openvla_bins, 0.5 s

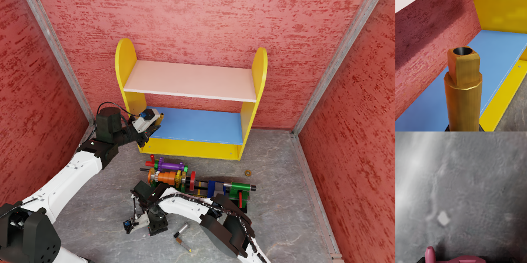R -180 373 820, -30 72 62, -44 -68 58, 65. L -152 -24 766, 68 -29 68, 56 80 -22, 18. Camera 882, 3 -66 -75

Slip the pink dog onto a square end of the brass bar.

134 117 118 127 136 127 65 140 121 112 166 135 146 0
